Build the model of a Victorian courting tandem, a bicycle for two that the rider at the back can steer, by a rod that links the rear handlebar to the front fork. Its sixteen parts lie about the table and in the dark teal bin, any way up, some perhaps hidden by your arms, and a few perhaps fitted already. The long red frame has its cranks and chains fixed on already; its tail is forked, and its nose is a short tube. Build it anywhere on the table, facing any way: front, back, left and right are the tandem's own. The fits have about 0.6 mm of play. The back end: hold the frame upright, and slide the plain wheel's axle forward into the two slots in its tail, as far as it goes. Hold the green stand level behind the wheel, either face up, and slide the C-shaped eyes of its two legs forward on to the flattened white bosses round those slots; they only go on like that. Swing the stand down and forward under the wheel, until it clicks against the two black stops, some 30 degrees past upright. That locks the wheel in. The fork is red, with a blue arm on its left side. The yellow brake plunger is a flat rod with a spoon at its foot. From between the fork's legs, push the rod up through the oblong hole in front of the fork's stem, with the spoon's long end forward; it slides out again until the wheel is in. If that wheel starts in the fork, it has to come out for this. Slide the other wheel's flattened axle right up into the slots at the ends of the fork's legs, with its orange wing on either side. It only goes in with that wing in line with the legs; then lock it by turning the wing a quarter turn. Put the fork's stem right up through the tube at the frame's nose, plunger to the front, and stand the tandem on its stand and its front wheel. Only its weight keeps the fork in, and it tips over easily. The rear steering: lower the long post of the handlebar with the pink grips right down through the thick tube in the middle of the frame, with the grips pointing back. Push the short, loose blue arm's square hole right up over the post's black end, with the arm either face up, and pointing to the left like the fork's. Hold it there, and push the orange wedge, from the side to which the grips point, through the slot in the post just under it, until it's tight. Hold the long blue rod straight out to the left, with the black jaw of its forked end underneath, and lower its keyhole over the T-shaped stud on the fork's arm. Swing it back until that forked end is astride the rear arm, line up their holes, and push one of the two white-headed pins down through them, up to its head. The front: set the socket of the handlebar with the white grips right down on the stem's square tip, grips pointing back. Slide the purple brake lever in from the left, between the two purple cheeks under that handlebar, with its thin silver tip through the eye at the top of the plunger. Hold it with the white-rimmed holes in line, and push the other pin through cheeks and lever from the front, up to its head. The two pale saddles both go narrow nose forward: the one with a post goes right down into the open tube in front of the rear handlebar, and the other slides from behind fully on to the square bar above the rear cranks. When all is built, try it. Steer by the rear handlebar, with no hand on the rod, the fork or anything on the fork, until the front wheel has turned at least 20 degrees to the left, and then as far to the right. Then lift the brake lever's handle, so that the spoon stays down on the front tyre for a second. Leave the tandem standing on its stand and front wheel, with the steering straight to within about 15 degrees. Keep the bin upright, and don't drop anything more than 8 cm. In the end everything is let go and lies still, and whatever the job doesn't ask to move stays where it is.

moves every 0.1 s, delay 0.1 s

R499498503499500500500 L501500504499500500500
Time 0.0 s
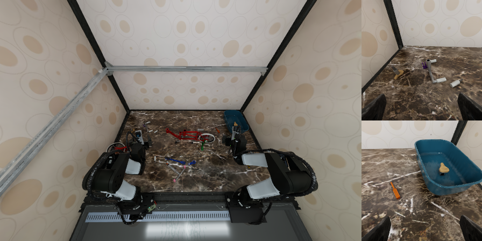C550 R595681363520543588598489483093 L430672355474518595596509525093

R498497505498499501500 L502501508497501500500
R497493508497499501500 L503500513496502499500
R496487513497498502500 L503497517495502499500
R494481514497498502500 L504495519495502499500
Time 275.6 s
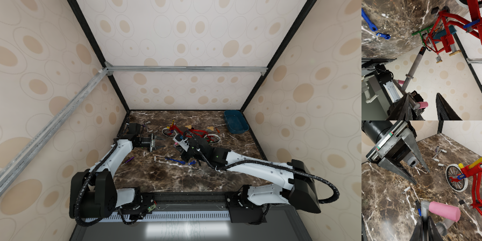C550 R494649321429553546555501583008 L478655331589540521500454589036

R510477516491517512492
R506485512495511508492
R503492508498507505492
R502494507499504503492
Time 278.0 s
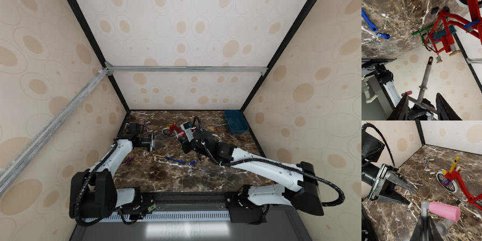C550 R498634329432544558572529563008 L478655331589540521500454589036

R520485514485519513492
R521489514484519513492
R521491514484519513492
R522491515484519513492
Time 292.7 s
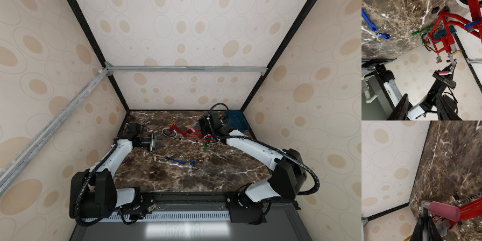C550 R530649368474556579530582451008 L478655331589540521500454589036

R499509500
R499507500
R499508501
R499509501
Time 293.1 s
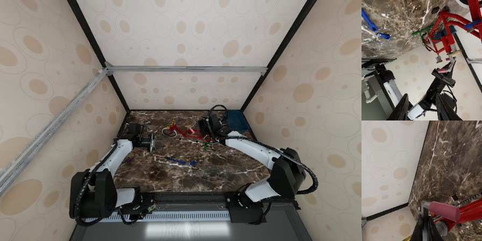C550 R530651368474556579530582452008 L478655331589540521500454589036

R500507500
R500505500
R501502500
R501502500
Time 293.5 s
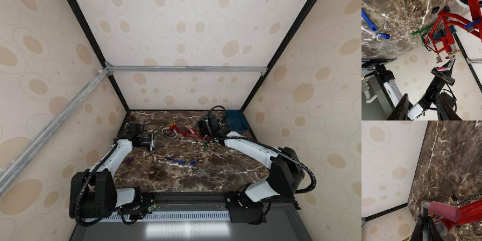C550 R529652368474556579530582452008 L478655331589540521500454589036

R501502500
R501502500
R501502500
R501502500
R501502500
R501502500
R501502500
R501502500
R501502500
R501502500
R501502500499500499514
R501502500499500499505
hold
R499499498499499500495
R498498498
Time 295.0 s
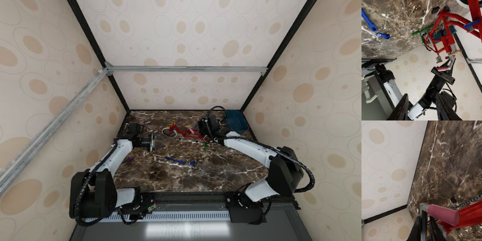C550 R530653369476556579530582451013 L478655331589540521500454589036

R498499498
R498499498
R498499498
R498499498
R499499498499499501519
R499499498499499500519
R499497499500499501511
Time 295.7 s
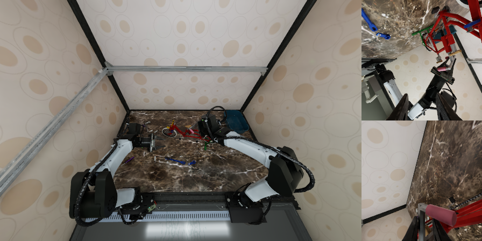C550 R530654368476557578531581450026 L478655331589540521500454589036

R498495501
R498493502
R499493502
R500491499
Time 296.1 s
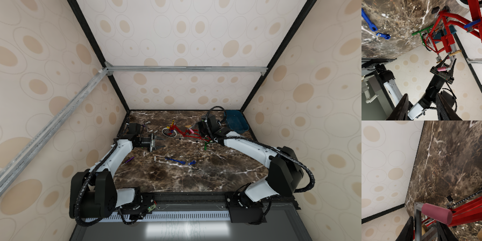C550 R530654368475558577531580449032 L478655331589540521500454589036

R501490496
R502487493
R503485490
R505485485
R506487481
R508489478
